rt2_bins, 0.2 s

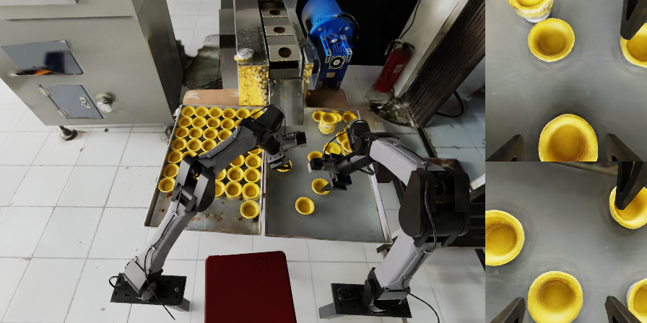R 356 -213 62, 5 50 -86, 99 10 11, 76. L 444 -98 56, 9 -60 -79, -99 -10 -4, 75. Camera -101 30 814, 57 4 -82, 5 -100 -1

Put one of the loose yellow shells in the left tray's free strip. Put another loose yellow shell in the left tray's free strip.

0 128 128 127 127 128 128 44 128 128 128 128 128 128 44
